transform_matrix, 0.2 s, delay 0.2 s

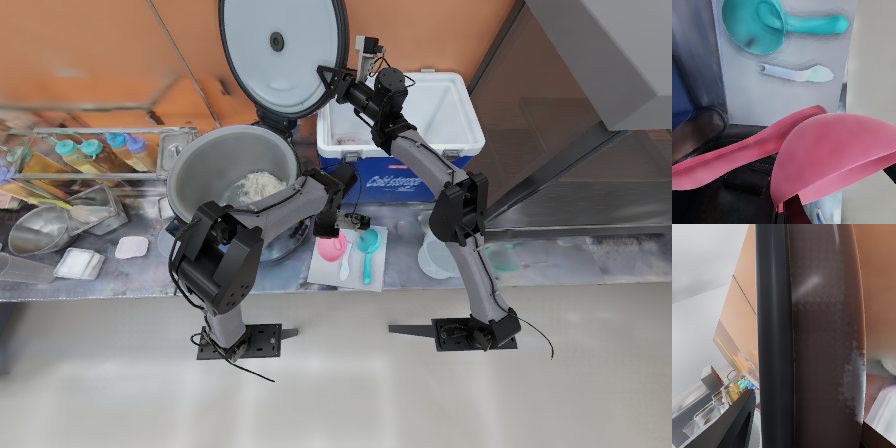R 630 66 485, 64 74 19, 72 -50 -48, 52. L 291 70 227, -1 -8 -100, -99 12 0, 5. Camera 30 67 882, 40 -2 -92, -3 -100 1
right matrix: 0.260 0.722 0.641 0.630 -0.440 -0.503 0.744 0.066 0.860 -0.475 0.187 0.485; gripper: 0.052
left matrix: -0.124 -0.992 -0.010 0.291 -0.989 0.124 -0.077 0.070 0.077 0.001 -0.997 0.227; gripper: 0.005

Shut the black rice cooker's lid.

right matrix: 0.261 0.733 0.628 0.627 -0.441 -0.488 0.753 0.068 0.859 -0.474 0.195 0.487; gripper: 0.025
left matrix: -0.245 -0.967 -0.072 0.284 -0.967 0.249 -0.051 0.072 0.067 0.057 -0.996 0.162; gripper: 0.000
